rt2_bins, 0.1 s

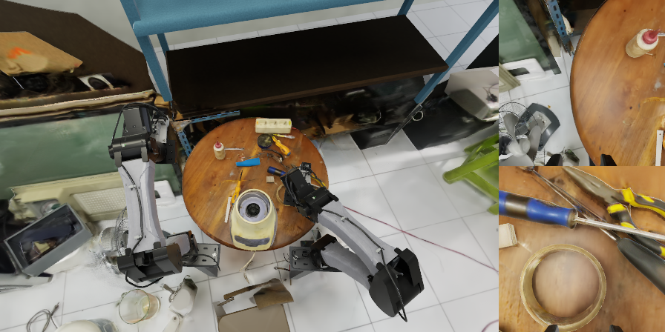R 207 -146 98, 50 -4 -86, -14 -99 -4, 33. L 259 278 275, 49 0 -87, 0 -100 0, 25. Camera -138 6 958, 46 2 -89, 3 -100 -1

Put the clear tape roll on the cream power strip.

0 128 128 128 128 128 128 161 128 128 128 128 128 128 182
